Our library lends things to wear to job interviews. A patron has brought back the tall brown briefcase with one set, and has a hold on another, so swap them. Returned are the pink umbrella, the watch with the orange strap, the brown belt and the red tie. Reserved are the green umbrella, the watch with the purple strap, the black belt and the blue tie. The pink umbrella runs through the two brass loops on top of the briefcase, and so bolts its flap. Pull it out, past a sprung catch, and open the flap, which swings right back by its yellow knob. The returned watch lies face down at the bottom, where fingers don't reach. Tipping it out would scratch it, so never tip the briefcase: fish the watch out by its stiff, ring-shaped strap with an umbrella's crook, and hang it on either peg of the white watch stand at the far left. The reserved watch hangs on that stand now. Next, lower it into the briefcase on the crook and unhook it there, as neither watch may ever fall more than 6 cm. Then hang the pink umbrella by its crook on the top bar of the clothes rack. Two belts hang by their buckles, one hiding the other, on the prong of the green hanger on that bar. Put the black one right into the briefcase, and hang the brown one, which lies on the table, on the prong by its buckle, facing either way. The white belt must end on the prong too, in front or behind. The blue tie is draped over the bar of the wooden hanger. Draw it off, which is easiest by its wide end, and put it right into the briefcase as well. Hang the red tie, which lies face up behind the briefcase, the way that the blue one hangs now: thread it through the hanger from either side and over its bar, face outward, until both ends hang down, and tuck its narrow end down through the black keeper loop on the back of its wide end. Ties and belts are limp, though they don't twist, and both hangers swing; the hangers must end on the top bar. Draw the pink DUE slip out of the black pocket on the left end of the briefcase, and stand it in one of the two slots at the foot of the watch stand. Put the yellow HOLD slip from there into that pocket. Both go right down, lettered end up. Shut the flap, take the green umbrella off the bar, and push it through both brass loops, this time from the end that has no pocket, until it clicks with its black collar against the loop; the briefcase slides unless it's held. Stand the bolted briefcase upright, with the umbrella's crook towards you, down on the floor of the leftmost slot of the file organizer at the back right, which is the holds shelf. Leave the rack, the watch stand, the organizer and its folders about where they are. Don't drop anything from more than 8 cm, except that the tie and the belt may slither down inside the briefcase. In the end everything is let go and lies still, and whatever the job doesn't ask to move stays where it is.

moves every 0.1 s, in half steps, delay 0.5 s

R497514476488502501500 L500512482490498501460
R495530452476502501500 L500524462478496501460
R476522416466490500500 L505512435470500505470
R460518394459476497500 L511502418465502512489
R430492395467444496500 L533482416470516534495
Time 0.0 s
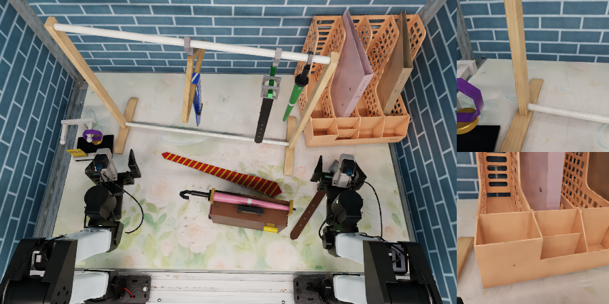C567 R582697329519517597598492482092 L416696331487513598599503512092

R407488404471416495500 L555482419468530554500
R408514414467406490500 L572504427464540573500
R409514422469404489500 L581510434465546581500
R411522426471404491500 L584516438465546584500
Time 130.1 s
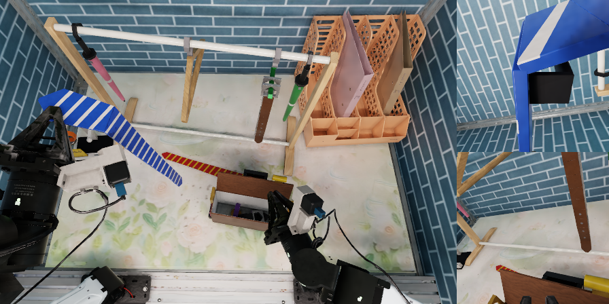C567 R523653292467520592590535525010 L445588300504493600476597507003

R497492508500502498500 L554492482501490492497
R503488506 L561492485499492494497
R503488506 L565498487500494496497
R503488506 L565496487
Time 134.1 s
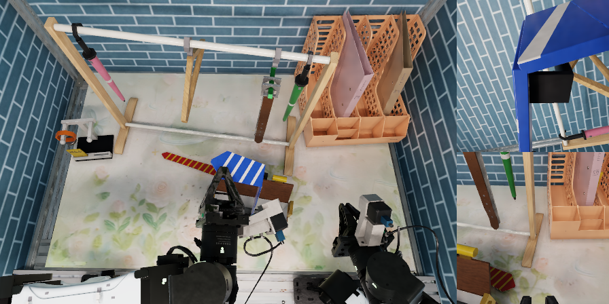C567 R563650285490540591600503509010 L498616291503496600473596504003

R504508502 L500494500
R504508500 L500494500
R502506500 L500494500
R502504500
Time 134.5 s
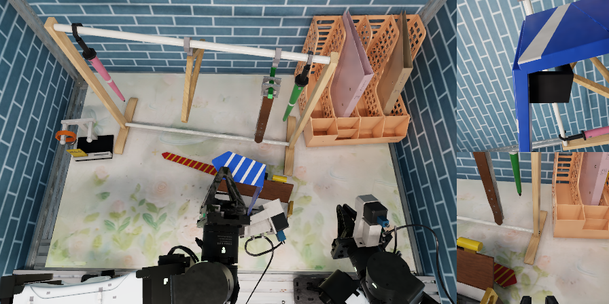C567 R562650284487541590599502513010 L499617291503496600472596504003

hold
hold
hold
hold
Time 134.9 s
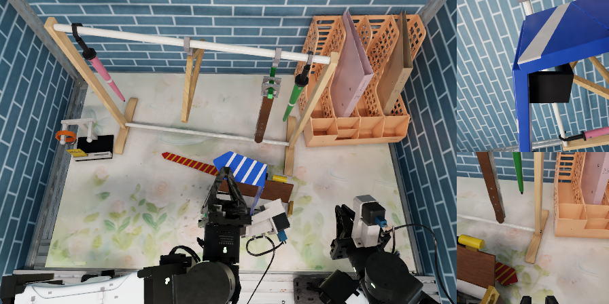C567 R561651284487541590599501513010 L499616291503496600473596504003

hold
hold
hold
hold
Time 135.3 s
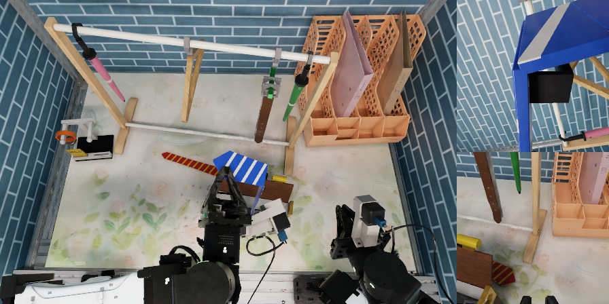C567 R562651284488541590599500513010 L499616291503496600473596504003

hold
hold
hold
hold
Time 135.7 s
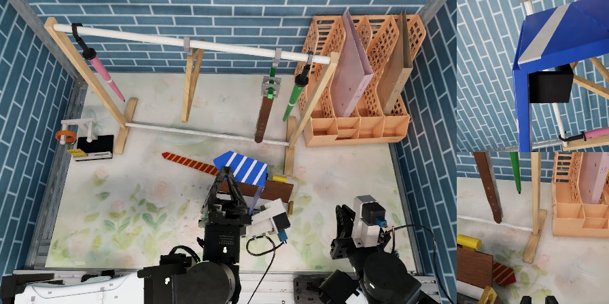C567 R562651284488541590599501512010 L499616291503496600473596504003

L488510499501498492497
L476520499502496486497
L470552499500494486497
L466574502501492490497
L476590503500492496497
L488600503500492500497
L498604498498494500497
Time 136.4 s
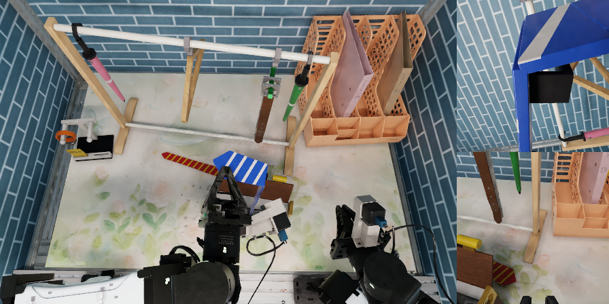C567 R562651284488541590599501512010 L499616291503496600475597505003

L505606493498496500497
L509610491496496504497
L507610493496496504497
L505612491497496506497
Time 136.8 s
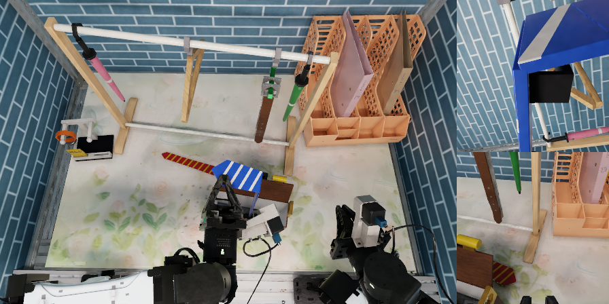C567 R562651284488541590599501512010 L498629291502496600476597505003

L503612494497496506497
L503614494497496510497
L505614493498496514497
L509606493497502525497
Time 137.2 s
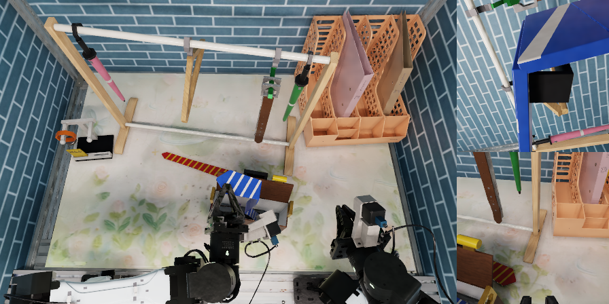C567 R562651284488541590599501512010 L500645291502497600473596504003

L513596494494506533497
L514572496494506533497
L516562498494506533497
L516562498494504537497
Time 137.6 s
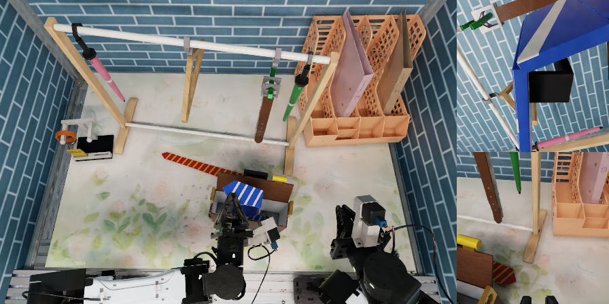C567 R562651284488541590599501512010 L503662290502498600467594502003

L516560500494502537497
L512552501494502533497
L510548501495502529497
L500534502497500523497
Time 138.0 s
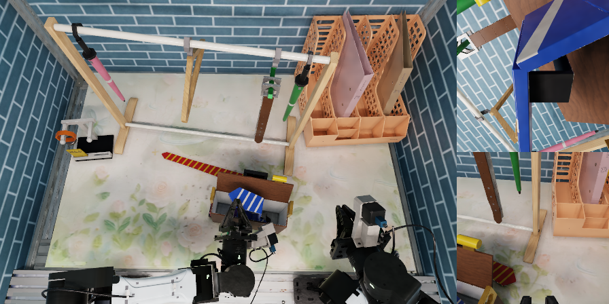C567 R562651284488541590599501512010 L506674290505501600455589501003

L494520503498498516497
L492512501497500512533
L494508499499500510533
L494508499499500508522
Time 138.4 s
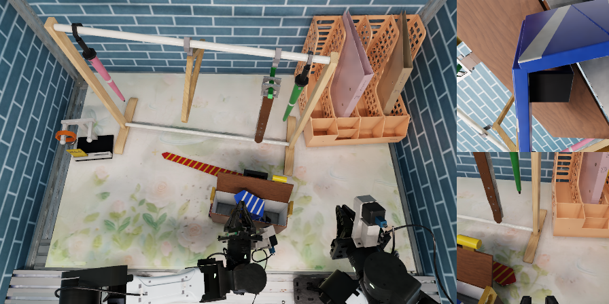C567 R562651284488541590599501512010 L509681291505504600443582500003

L492506499501498506500
L492504499501498506500
L490504499501498508500
L472494501501498510500
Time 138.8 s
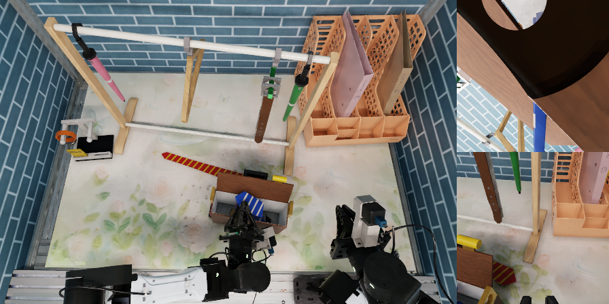C567 R562651284488541590599501512010 L510684291506506600439579499024

L456486503499500512500
L438472505499498510500
L433460510
L428462500500494504500
